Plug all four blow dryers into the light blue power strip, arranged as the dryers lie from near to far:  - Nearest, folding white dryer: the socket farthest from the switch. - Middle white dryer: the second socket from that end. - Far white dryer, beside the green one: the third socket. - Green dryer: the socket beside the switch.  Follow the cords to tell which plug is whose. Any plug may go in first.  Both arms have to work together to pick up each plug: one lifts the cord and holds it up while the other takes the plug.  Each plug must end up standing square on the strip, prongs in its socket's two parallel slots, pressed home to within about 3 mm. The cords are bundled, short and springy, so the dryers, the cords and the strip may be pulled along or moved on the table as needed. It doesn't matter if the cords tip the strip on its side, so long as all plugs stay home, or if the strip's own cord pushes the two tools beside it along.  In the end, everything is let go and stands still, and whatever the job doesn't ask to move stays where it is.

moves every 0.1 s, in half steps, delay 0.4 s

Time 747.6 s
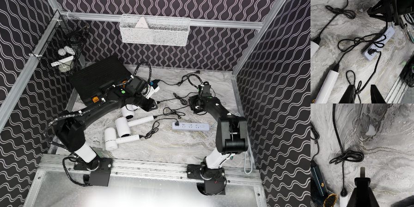C559 R554729384476585547529552420013 L502698362562576517564462433026

R482486437467512518490 L439532516535502516500
R478488431463514518490 L441530516533502516500
R471486426459516521490 L447526519533502514500
R467486420455518523490 L453530517527502514500
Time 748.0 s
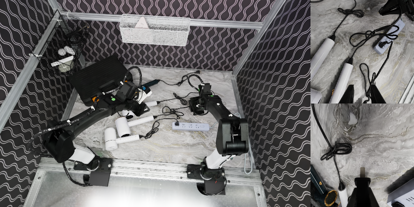C559 R553727378473589537521542412013 L491700360560575528563477426026

R463488416455518525490 L463528516521500513500
R470490430463512518490 L481520521517500511500
R470494434467510516490 L489522521511498509500
R470498440471508516490 L493524520506498508500
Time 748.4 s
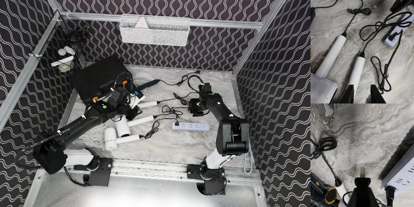C559 R551726371469592525511530405013 L481703358557573538562491422026

R471500444473508516490 L493524518504496508500
R477500451479504511490 L493524518502496508500
R481506451481504509490 L493524518502496506500
R483512451481502509490 L493524516502496506500
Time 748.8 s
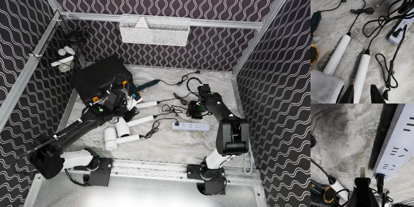C559 R547726365464592514502516401013 L479703358557571541561498421026

R483516449481502509490 L493524516502496506500
R481516449481502509490 L495524516502496506500
R481516451480500507490 L495522516502496506500
R481514453482500507490 L495522516502496506500
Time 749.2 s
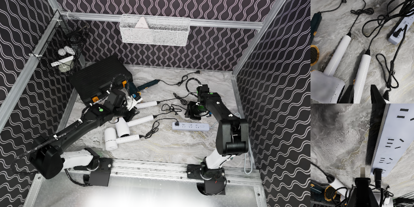C559 R545726363461591512498512401013 L478703359557571542561499420026

R485510459484500507490 L495522516500496506500
R488510461486500507490 L495522516500496506500
R490506467488500505490 L495522516500496506500
R490506467488498505490 L495522516500496506500
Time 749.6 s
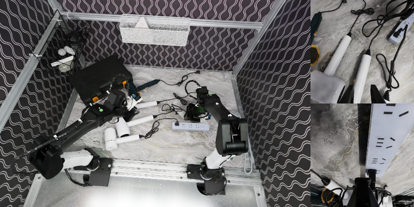C559 R544727360459591508496508400013 L478703359557571542561499420026

R490504469488498505490 L495522516500496506500
R490504469488498505490 L495522514500496506500
R490504467488498505490 L497522510500496506500
R490504469488498505490 L496516506
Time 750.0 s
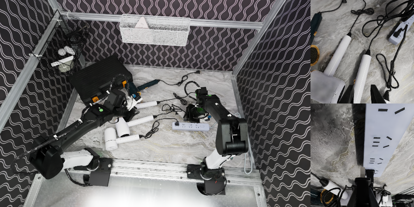C559 R543728359458591507495506400013 L478703359557571542561499420026

R490504469488498505490 L498510504
R490504467488498505490 L500508502
R490504467490498505490 L500508502
R490504467490498505490 L500508502
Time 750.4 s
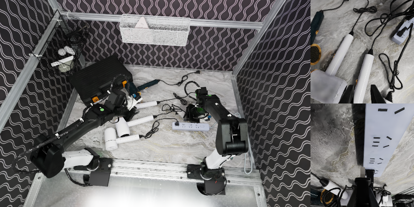C559 R543728359458591507495506400013 L478704360555572543562500421026

R490504469490498505490 L500510502
R490504469490498505490 L500508500
R490504469490498505490 L500508500
R490504469488498505490 L500510500
R490504467488498505490 L500510500
R490504467488498505490 L500510500
R488506469488498505490 L500508500
R484508471490498505490 L500508500
R482508473490500507490 L500508500
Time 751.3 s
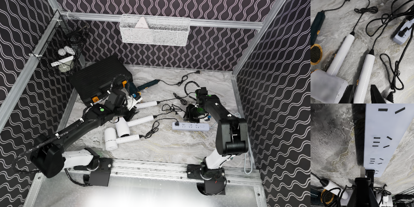C559 R543728359458591507495506400013 L478704361554571544562501422026

R484508473490500505490 L500508500
R488510471488500505490 L500508500
R490510469488498505490 L500508500
R490510467488498505490 L500504500
R490510467488498505490
R490510467488498505490
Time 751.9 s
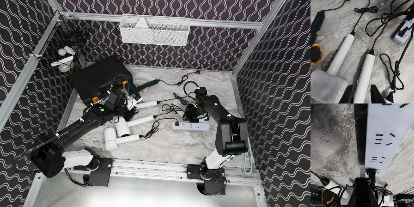C559 R542728360458590508494507400013 L478705361554572544562501422026

R490508467488498505490
R492508466488498505490
R492508466488498505490
R492508466488498505490
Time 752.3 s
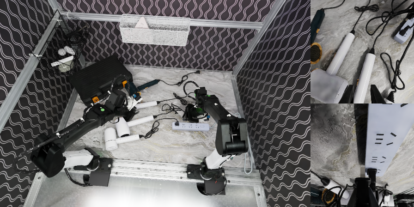C559 R542728360458590509494507400013 L477706361554572544562501422026

R492508466488498505490
R492508466488498505490
R492506472490498503490
R493500482492498502490
R495498488
R499498490
R500498492
R500498492
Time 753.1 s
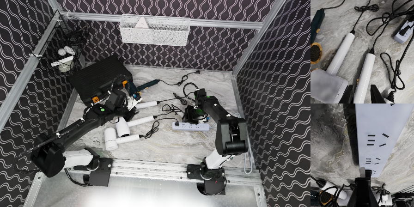C559 R541730358456590506495504400013 L477706361554572544562501422026

R500498494
R500498494
R500498494
R500498494
R500498494
R500498494
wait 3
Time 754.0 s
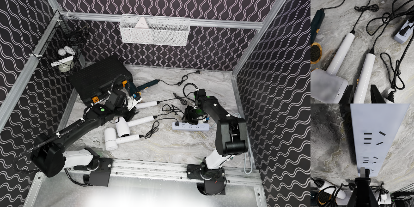C559 R541729357456590504495502400013 L477706361554572544562501422026

hold
R500514496488500501490
R500528492474500500490
R500536494466500500490
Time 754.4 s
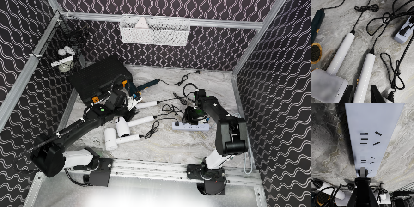C559 R541729356456590503495501400013 L477706361554572544562501422026

R502534498468500500490
R506528498478500499490
R510526495488498497490
R510524493492498496490
R508522496494498496490
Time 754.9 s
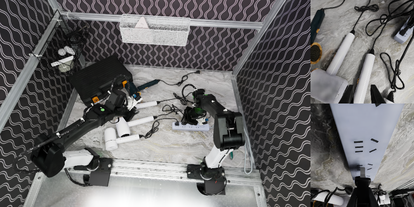C559 R541733356456589493495490401013 L477706361554572544562501422026

R510522495494498494490
R510522495494498494490
R522522495494498494490
R534522494494498496490
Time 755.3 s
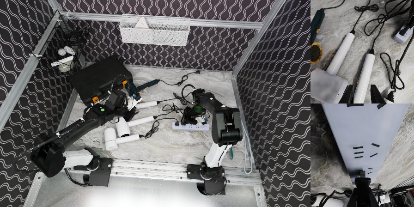C559 R540734356455589489495485401013 L477706361554572544562501422026

R536522494494498494490
R532522494494498494490
R508522496495498490490
R486522499495498490490
R490522505495498490490
R496522508495498490490
R517522511496500494490
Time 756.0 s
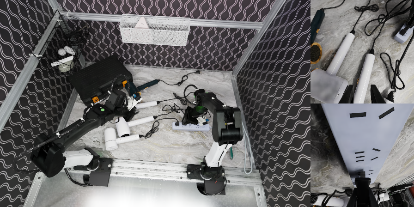C559 R542735356453587488495484401013 L477706361554572544562501422026

R529522512498500494490
R531522512
R521520511500500494490
R510518507500498492490
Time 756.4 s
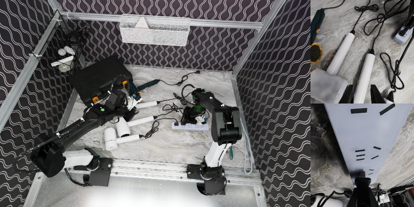C559 R540735356455588487496483402013 L477706361554572544562501422026

R508516502508498492490
R510518497513500491490
R510518493517500491490
R509518489521500491490
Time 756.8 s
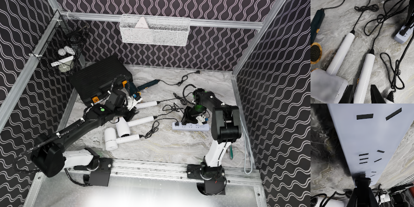C559 R541735357454588486495482402013 L477706361554572544562501422026

R509518487523500491490
R511518485517500491490
R511518489509500489490
R511520491501500490490
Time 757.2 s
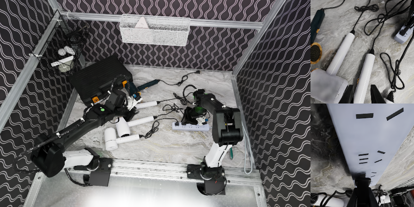C559 R541735356454588492495488401013 L477706361554572544562501422026

R511520491497500490490
R511518491498500492490
R511518491498500492490
R511518491498500492490
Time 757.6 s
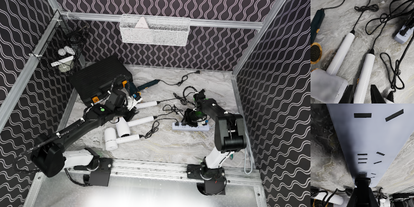C559 R541736355454589501495499400013 L477706361554572544562501422026

R511518491498500492490
R511518491497500490490
R511518491497500490490
R511518491498500492490
R511518491498500492490
R511518491498500492490
R511518491498502492490
R515528483495500488490
R519538475493498484490
R524548466489498483490
R528558460485498479490
R531562456481500477490
R533564452478500475490
R531558454479500477490
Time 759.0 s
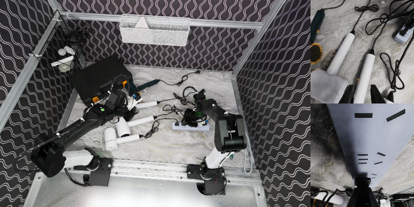C559 R541736355454589502495500400013 L478706361554572544562501422026

R531558454479500477490
R522544465485500483490
R513532477489500489490
R505520488496500494490
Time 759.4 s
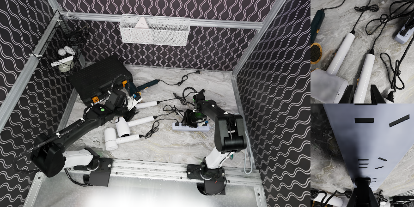C559 R541737355455589502496501400013 L478706361554572544562501422026

R498508498500498498490
R498508498
R500508498
R500510498
R500508498
R500510498
R500510498
R500508498
R500508498
R500510498
R500508498
R500508498
R500510498
R500510498
R500506498500500498518
R500502498500500498518
R500504498500500498515
R504504500
R512492501
R518480501
R528466500
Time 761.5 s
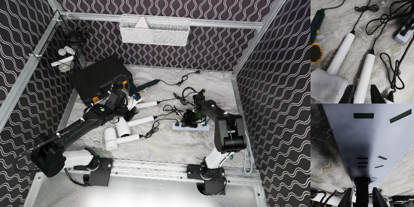C559 R541737355455589502496501400030 L478706361554572544562501422026

R532454504
R538448504
R540446498
R538452494
R536456492
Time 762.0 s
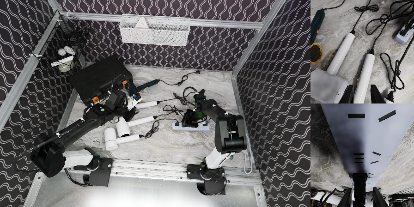C559 R542734355455589501496499400030 L478706361554572544562501422026

R527468490
R521476491
R517478517503484488505
R515476545511474477505
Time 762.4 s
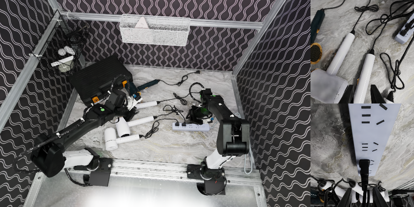C559 R547727356455589503495501400030 L478706361554572544562501422026

R516480571516466469500
R518494571514460463500
R522504565510460459500
R526506567509460457500
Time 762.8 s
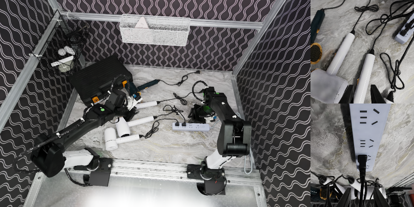C559 R549722357456590503498502400033 L478706361554572544562501422026

R528510568511460455500
R530512570511458455500
R532516570511458455500
R532514572513458455500
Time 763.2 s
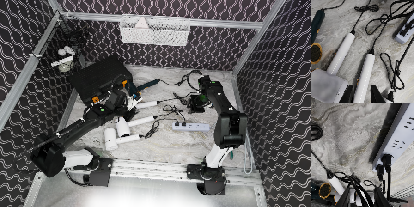C559 R549718370467594505517511402034 L478706361554572544562501422026

R531516574513458453500
R531516576515458453500
R531524580515458453500
R533532580515458453500
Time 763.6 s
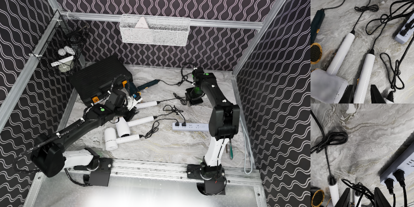C559 R550718381482598508538514409034 L478706361554572544562501422026

R533540578513462457500
R528542572514466461500
R526536567516472465500
R523526555514478471500
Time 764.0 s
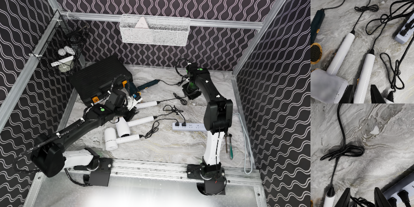C559 R551720392497599513558512419034 L478706361554572544562501422026

R521520553515482475500
R521520549513486479500
R519520547513488481500
R517520543511490481500
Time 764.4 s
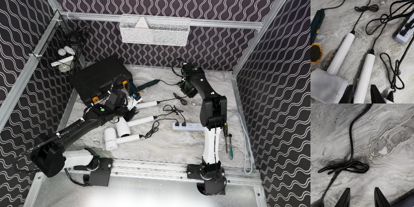C559 R553725399508598517572506430034 L478706361554572544562501422026

R515518541511490481500
R514516537509492483500
R514516537509494485500
R516516537509494485500
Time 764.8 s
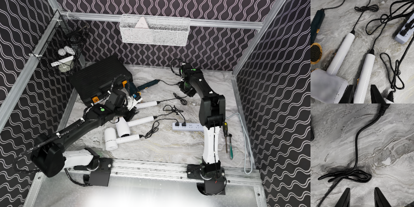C559 R554727403512597521577504436034 L478706361554572544562501422026

R516514535509494485500
R516514529509496485500
R514510527507498488500
R513510523507500490500
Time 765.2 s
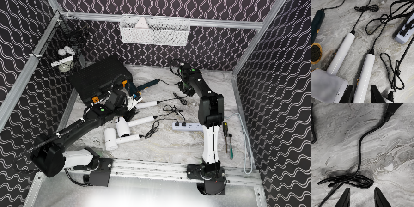C559 R554729406514596523579502439034 L478706361554572544562501422026

R513510521505500490500
R513510521505500490500
R513510519505500490500
R513510519505500490500
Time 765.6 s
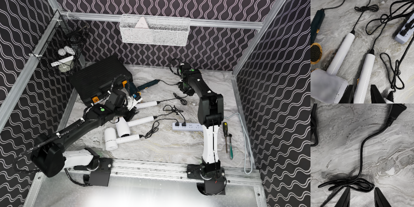C559 R555730407515596524581502441034 L478706361554572544562501422026

R513510519505500490500
R513510519505500490500
R513510519505500490500
R511508517506500492500
R509504513506500494500
R505498510
R504498506
hold
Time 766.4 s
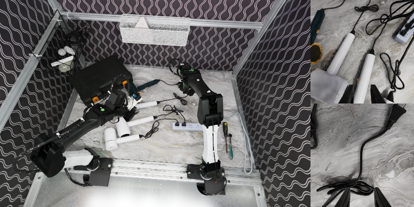C559 R556731408518595525581500441034 L478706361554572544562501422026

hold
hold
hold
R509520509500506500500
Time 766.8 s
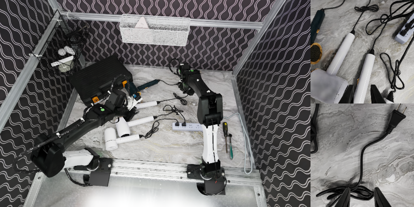C559 R556731410519594527581500441034 L478706361554572544562501422026

R515540521498510500500
R520556529498514500500
R524564535500516500500
R526552528502514502500
R524536527504512502500
